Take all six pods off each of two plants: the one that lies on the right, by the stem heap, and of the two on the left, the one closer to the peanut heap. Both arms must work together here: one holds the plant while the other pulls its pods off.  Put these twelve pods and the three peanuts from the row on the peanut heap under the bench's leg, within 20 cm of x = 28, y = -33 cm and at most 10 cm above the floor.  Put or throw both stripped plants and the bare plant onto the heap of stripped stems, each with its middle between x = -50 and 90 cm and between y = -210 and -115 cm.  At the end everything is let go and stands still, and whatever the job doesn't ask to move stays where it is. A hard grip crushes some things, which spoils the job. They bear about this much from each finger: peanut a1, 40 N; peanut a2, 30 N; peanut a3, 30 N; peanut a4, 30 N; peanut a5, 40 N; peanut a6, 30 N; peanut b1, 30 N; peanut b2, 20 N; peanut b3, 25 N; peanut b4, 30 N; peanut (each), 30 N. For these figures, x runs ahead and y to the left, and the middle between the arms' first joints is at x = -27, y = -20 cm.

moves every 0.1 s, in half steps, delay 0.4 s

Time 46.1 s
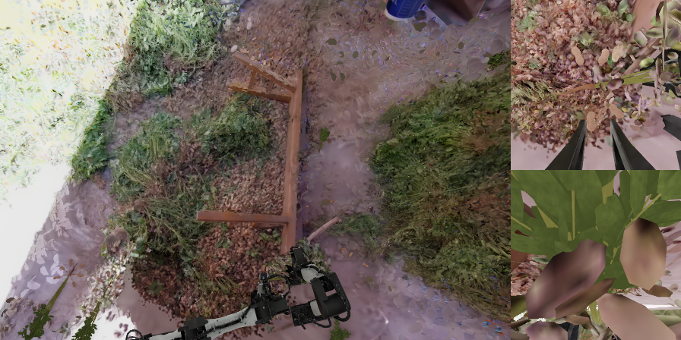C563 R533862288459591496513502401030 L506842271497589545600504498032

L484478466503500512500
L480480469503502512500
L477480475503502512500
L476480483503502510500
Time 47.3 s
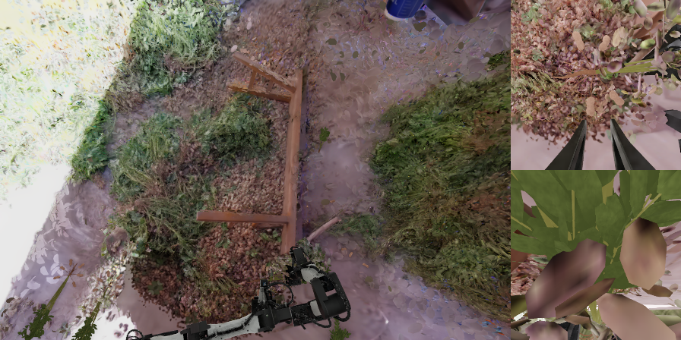C563 R533862288459591496513502401030 L506842265494589546600507500032

L504476500
L504480500
L504488500
hold
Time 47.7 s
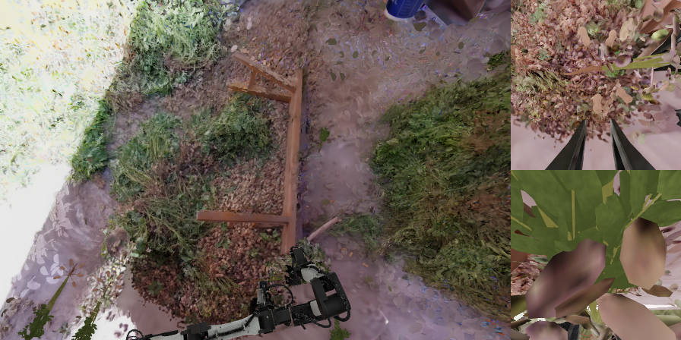C563 R533862288459591496513502401030 L503842264490588546599512499032

L500504500
L500506500
L500506500
hold
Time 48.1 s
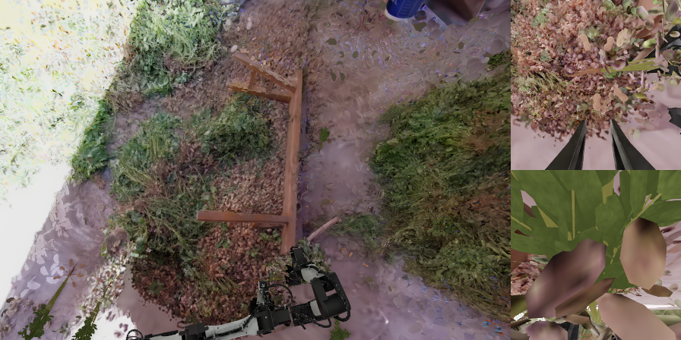C563 R533862288459591496513502401030 L504839264492588546600510499032

hold
hold
hold
hold
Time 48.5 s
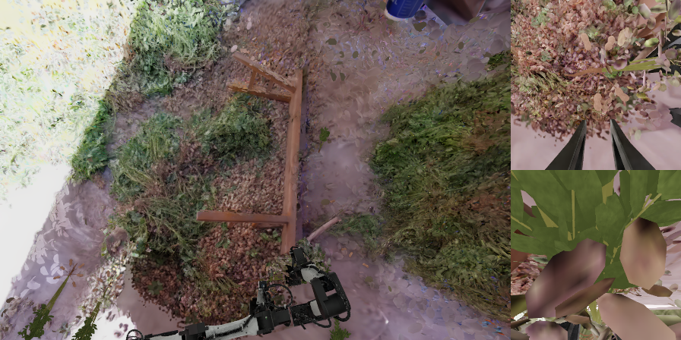C563 R533862288459591496513502401030 L503840264491588546599510499032

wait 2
L504500500
L503508504
L503518508500502500500
L500538520500506500500
L498556530498508500500
L502556534498510498495
L509544539501508494495
L514528538501506492500
L514520530501506492500
L513514522499504494500
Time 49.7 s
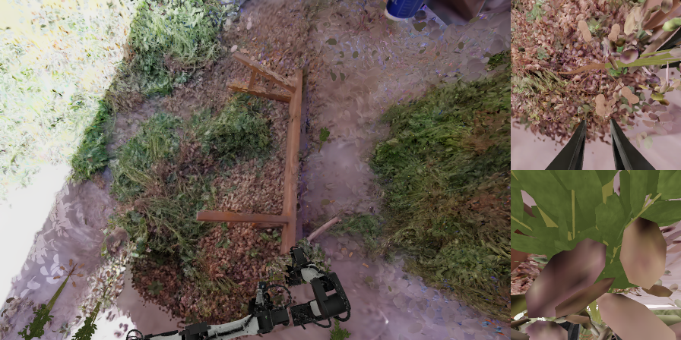C563 R533862288459591496513502401030 L502845264490588546599513497032

L508512517
L506508515
L503508512
L501508510498502502495
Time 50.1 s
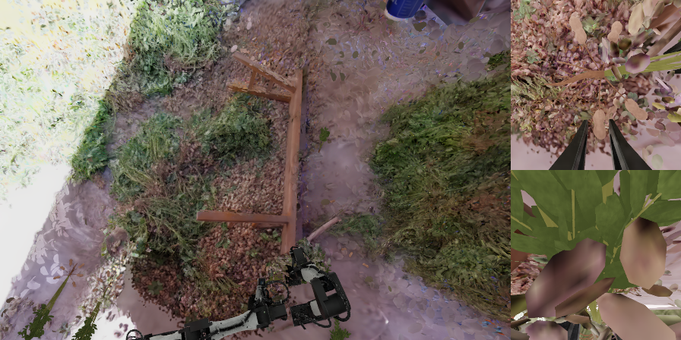C563 R533862288459591496513502401030 L502852268492588546599511495028

L501508510498502502495
L499508510498502502494
L501508510498502502494
L501508506498502500494
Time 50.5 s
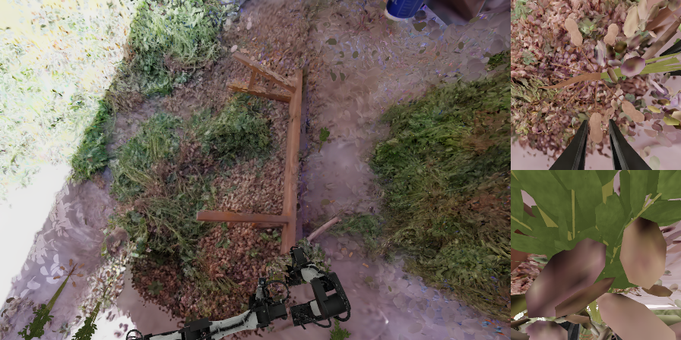C563 R533862288459591496513502401030 L503852268494588547599509495027

L504506500498502500494
L504506497498502500494
L502506496498500500495
L505506495
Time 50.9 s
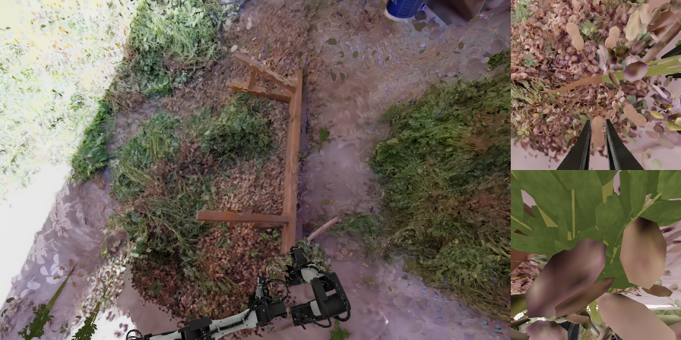C563 R533862288459591496513502401030 L502852270494588547599510495018

L504506497
L504506497
L503506490
L504504486
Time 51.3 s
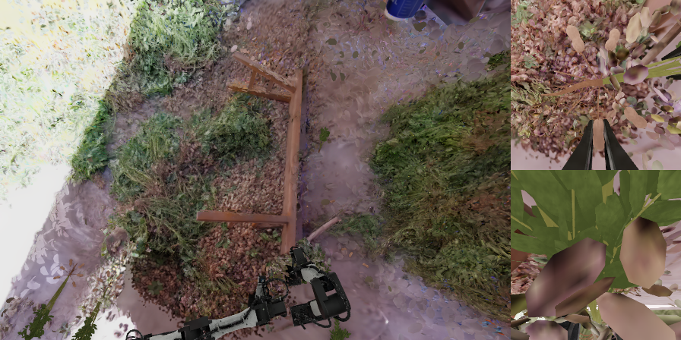C563 R533862288459591496513502401030 L502852270494588547599510494013

L501504478
L499504476
L498504469
L498502466
L496502465
L494502463
R498500504 L493502459
R497500506 L493500459
R495500505 L492498463
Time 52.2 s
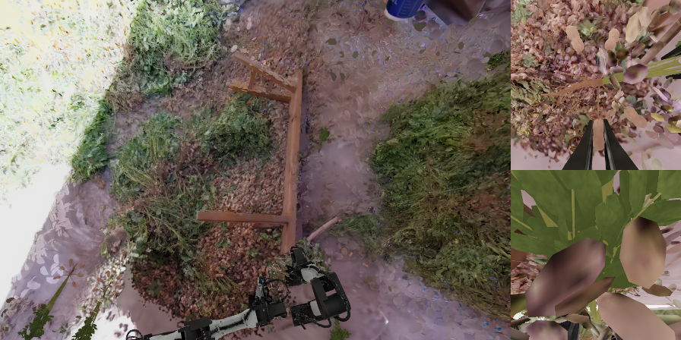C563 R534862288460591495514501401030 L502852269494588547599510494013

R495498507 L490498467
R496498503 L489494476
L485494488
L485490494
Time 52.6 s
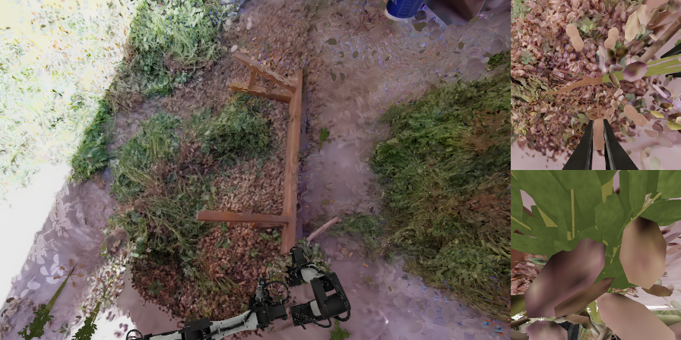C563 R534863288460592495514501401030 L503853267494588547599509495013

L487488494
L493484495
L498480498
L500480498
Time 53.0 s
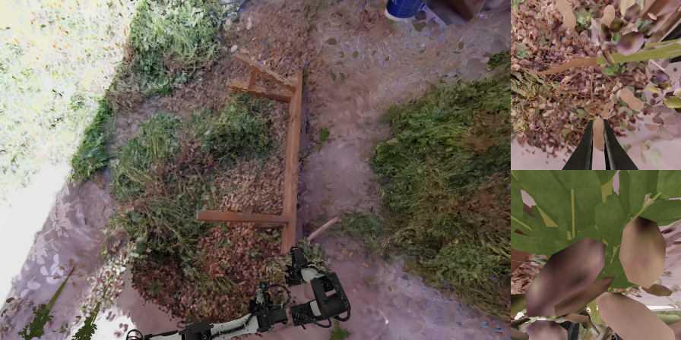C563 R534863288460591497513502401030 L503854264494589546599510493013

L498486500
L496494502
L494502501
L494504501
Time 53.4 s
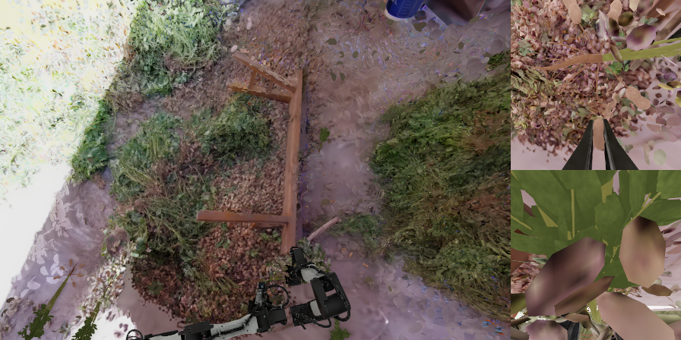C563 R534863288460591497513502401030 L502854264494589546599509495013

L498504502
L498504502
L500504502
L500504502
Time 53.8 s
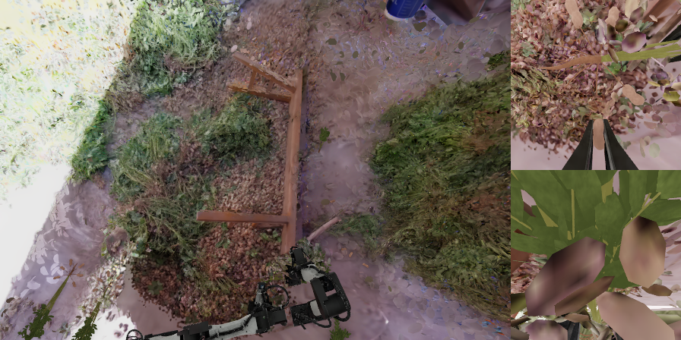C563 R533862289460591497513502401030 L502852263494589546599509495013

L500504502
L500504502
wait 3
L500504500
hold
hold
L492504503
L481504508
L459506519504502498500
L450494532507502493500
L452476545512506483500
L462464562517506476500
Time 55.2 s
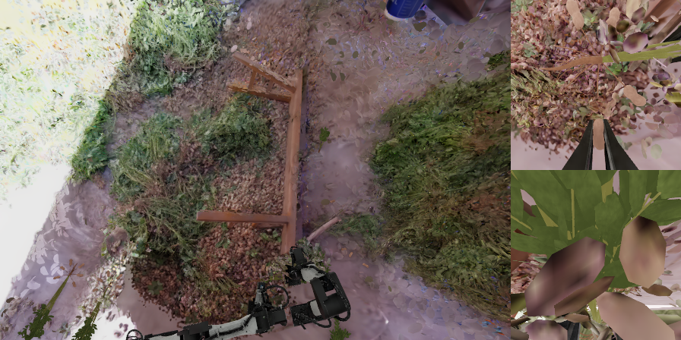C563 R533862289459591497513502401030 L502852263494588546599510495013

L465468570523508475500
L467476573527512475500
L471482575531516474500
L474480579536518472500
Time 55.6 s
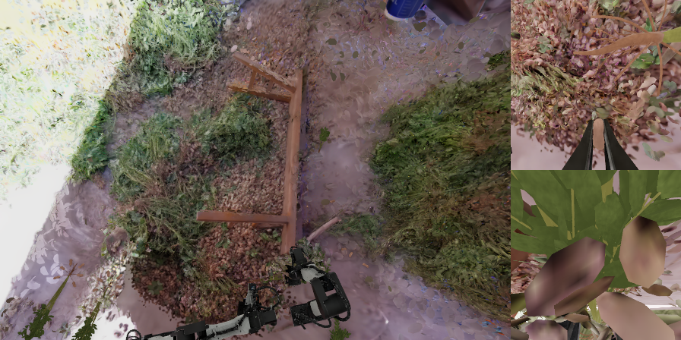C563 R533862289459591496513502401030 L489857263487588546598518493013

L483474589542520469500
L493470594548520468500
L502466601552522466500
L509462606554524466500
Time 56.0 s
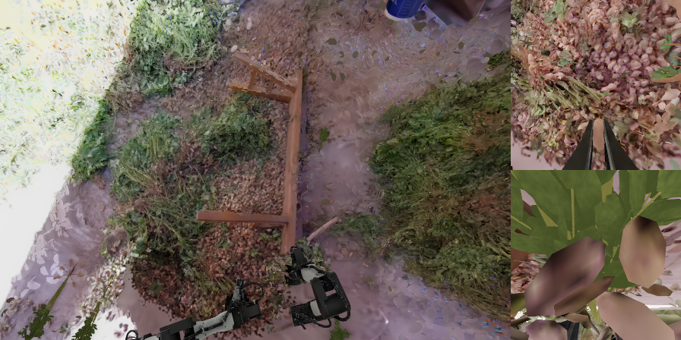C563 R533862289459591496513502401030 L474857271493584555598515490013

L519456613555524464500
L526448618557524463500
L536450619554522466500
L534464615548522472500
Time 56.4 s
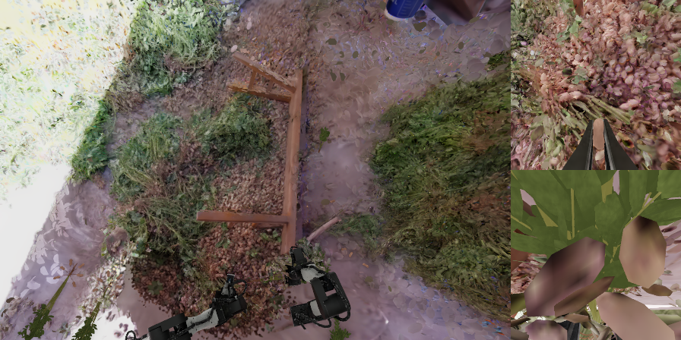C563 R533862289459591496513502401030 L465860281503574567598512482013

L537474607539520477500
L544474602531520478500
L556470602525520479500
L566466603521518478500
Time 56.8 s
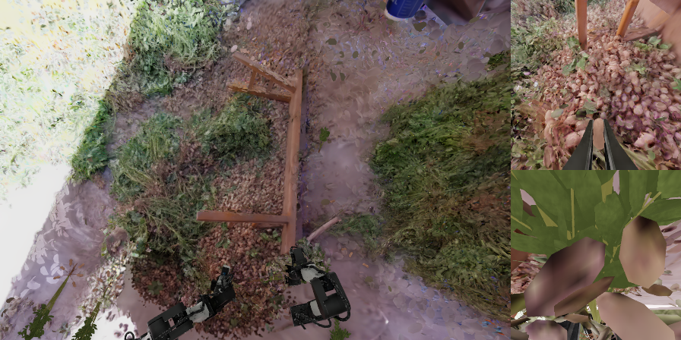C563 R533862289459591496513502401030 L463858294514560579597507477013

L567470599516516482500
L563482592512514485500
L560492586509514489500
L557504581505512493500
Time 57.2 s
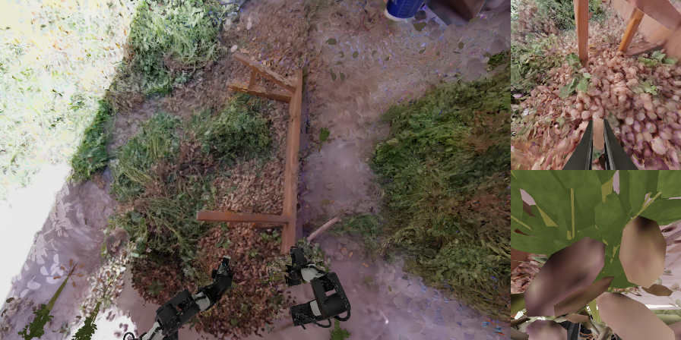C563 R533862289459591496513502401030 L464859310520549585596506474013

L553514577502512496500
L552520573500510498500
L536518549498510498500
L527528542498510498500
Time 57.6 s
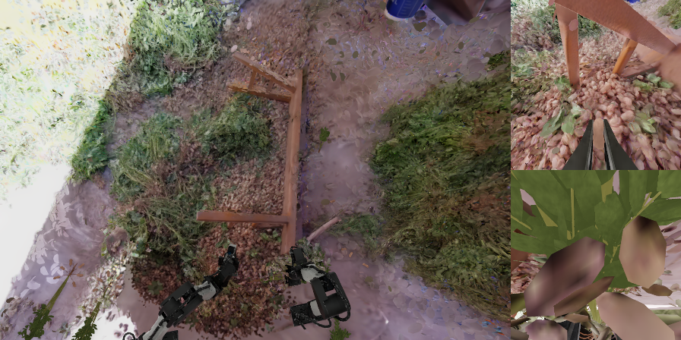C563 R533862288459591496513502401030 L472856323524543587596502473013

L521536539498510498500
L522534537500510496500
L516536532500510496500
L515530528502510496500
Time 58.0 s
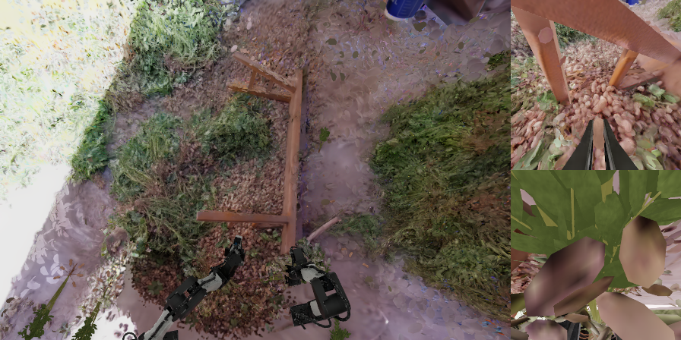C563 R533862288459591496513502401030 L480857334524542587596502472013

L517524528505510495500
L515522528505510495500
L515518526505508493500
L515514526505508493500
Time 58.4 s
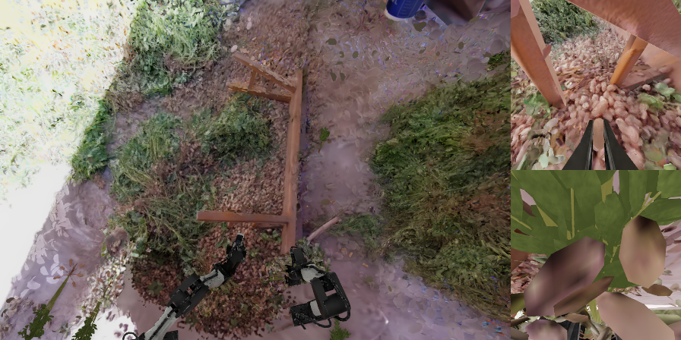C563 R533862288459591496513502401030 L481863338524544586596503472013

L515514526505508493500
L513514524505508493500
L511514524503508492500
L508512519503508492500
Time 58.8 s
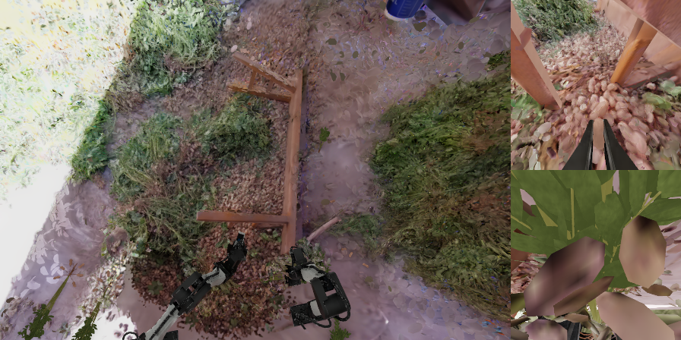C563 R533862288459591496513502401030 L482866340524544586596504471013

L508508517503508492500
L506508515503508494500
L506508515503508494500
L506508515503508494500
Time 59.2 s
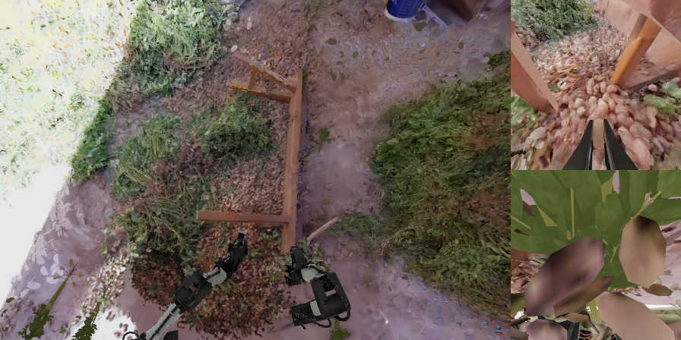C563 R533862288459591496513502401030 L483867341524544587596503471013

L506508515503508494500
L505508513503508494500
L501508508503506494500
L500508504
L498508502
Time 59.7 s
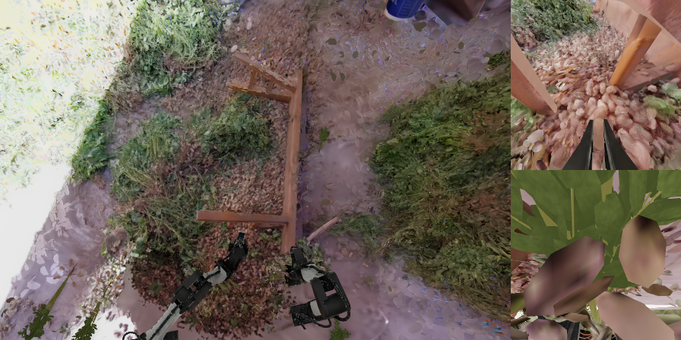C563 R533862288459591496513502401030 L483867342525544586596503471013

L496508502
L496510502
L496510500
L494510499
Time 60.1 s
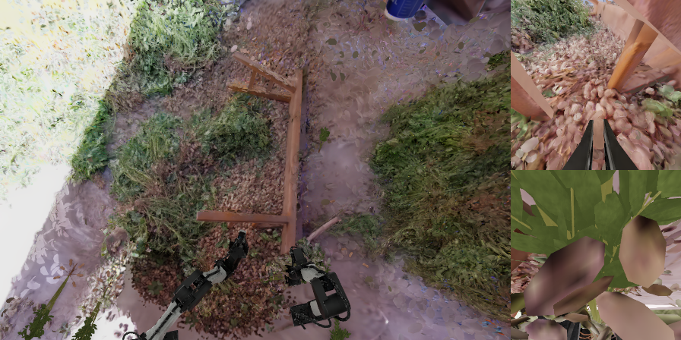C563 R533862288459591496513502401030 L484867343528542586595501468013

L494510499498500502520
L494508499498500502520
L491502495498498504512
L483496490498494504500
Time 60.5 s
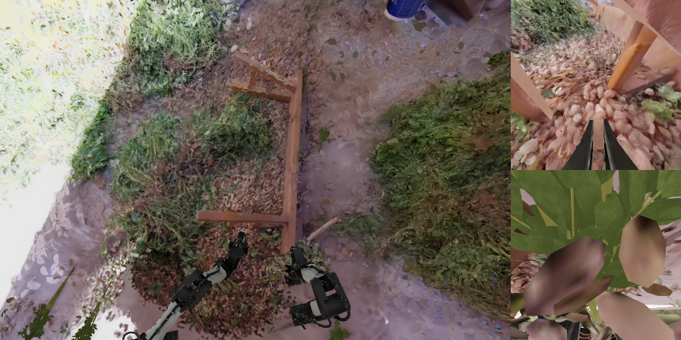C563 R533862288459591496513502401030 L484867343529541586595501468013

L477474475498494504500
L473452460498494504500
L476436445487490505500
L491418440480486502500
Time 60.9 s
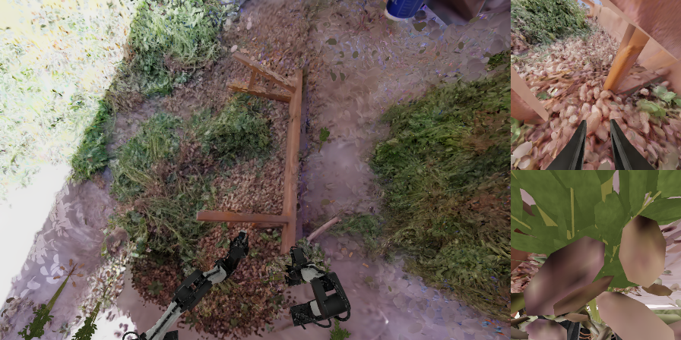C563 R533862288459591496513502401030 L486867343532541586594499466032

L512404437470480494500
L529392431465476488500
L539390424461474485500
L539394424458472485500
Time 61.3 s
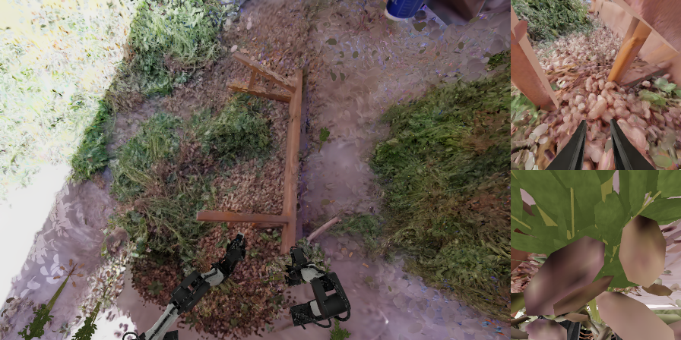C563 R533862288459591496513502401029 L481867338529546584594501467032

L531400427455470487500
L522406422453468486500
L520412416451470488500
L523414408449472488500
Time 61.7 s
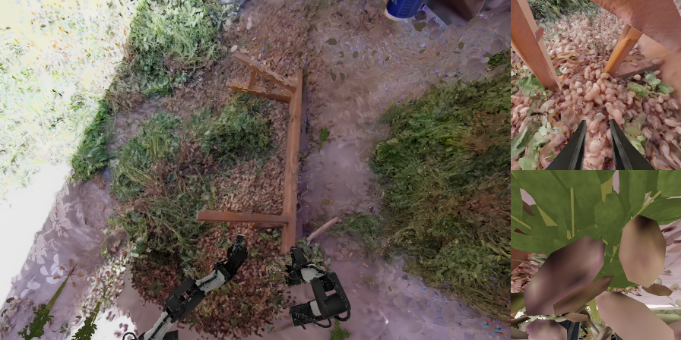C563 R533862288459591496513502401029 L482861331523559577597495474032

L526414402449474488500
L524418398449474488500
L521432394447474490500
L515446395447476492500
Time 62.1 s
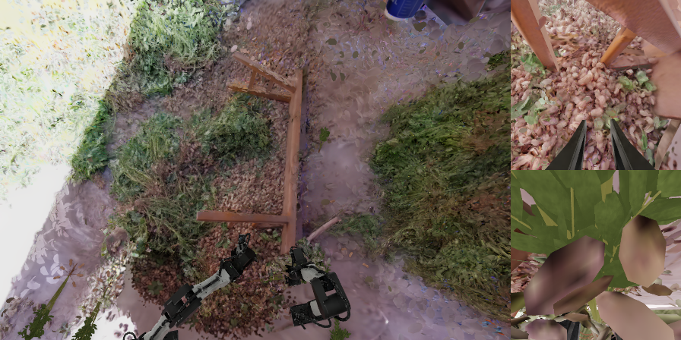C563 R533862288459591496513502401029 L487853322515576563599486493032

L507466410456482497500
L502486414458484501500
L500500417459486503500
L504498420463488504500
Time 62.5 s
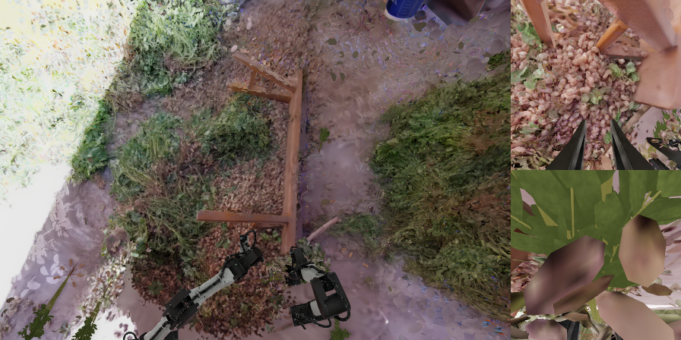C563 R533862288459591496513502401029 L493843314516587547597478509032

L505488426469490502500
L506482436478492501500
L507480442480494502500
L507482444482494502500
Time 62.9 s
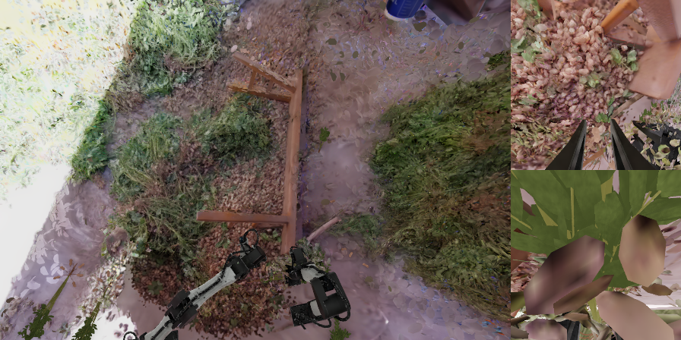C563 R533862288459591496513502401029 L494841307515593532595477521032

L508484447482494502500
L507484442480494502500
L507484444482496502500
L504484450486498502500
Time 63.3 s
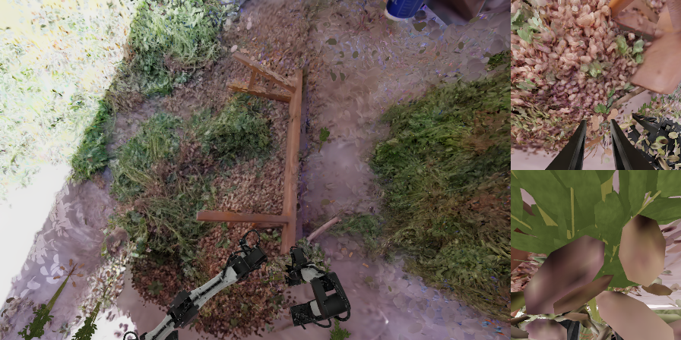C563 R533862288459591496513502401029 L495840303515596524594478527032

L501484456490500503500
L503484460492500503500
L503484462494500503500
L502482464496500503500
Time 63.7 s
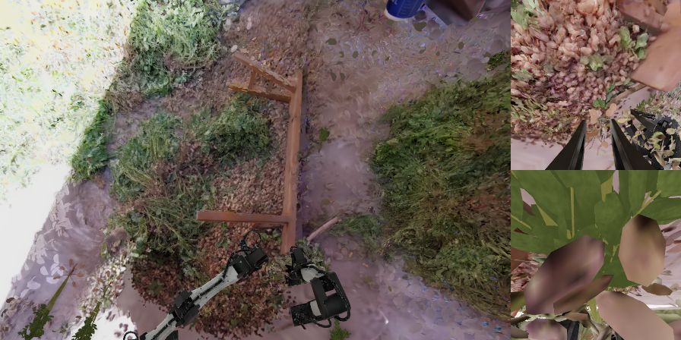C563 R533862288459591496513502401029 L496840301516597518592479532032

L502484470
L500482482
L499482494
L498482504
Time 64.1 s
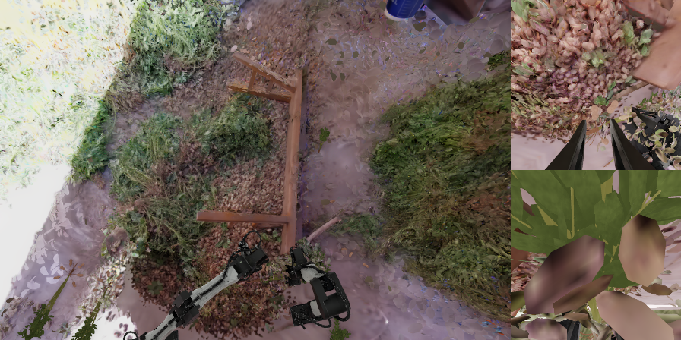C563 R533862288459591496513502401029 L496840299516597516592480533032

L499482506
L501482506
L501482506
L501482506
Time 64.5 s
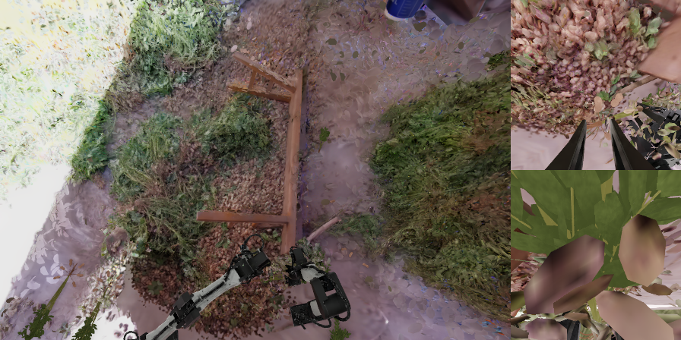C563 R533862288459591496513502401029 L497840294513598514593483533032

L502484504
L502484504
L502486502
L502490502
hold
L500504502
L500506502
